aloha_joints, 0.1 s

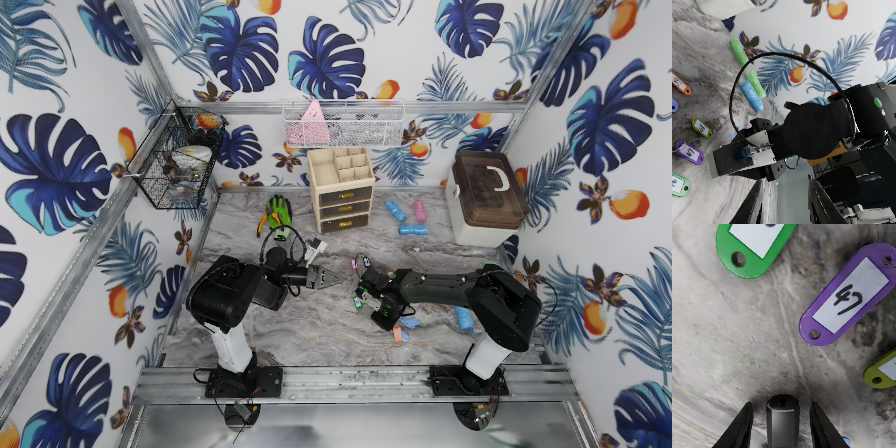R joints 51 98 51 -43 1 1, 171 -99 13, -1 0 -100, 76 -65 0, 41. L joints -20 103 26 73 75 -61, 241 47 158, -8 -100 -3, -42 0 91, 33. Camera -131 62 892, 62 -1 -79, -1 -100 0
[-0.345, 1.794, 0.459, 1.272, 1.308, -1.066, 0.35, 0.883, 1.713, 0.889, -0.746, 0.015, 0.017, 0.43]

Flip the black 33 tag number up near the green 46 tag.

[-0.345, 1.794, 0.459, 1.272, 1.308, -1.066, 0.34, 0.883, 1.725, 0.888, -0.734, 0.016, 0.019, 0.44]
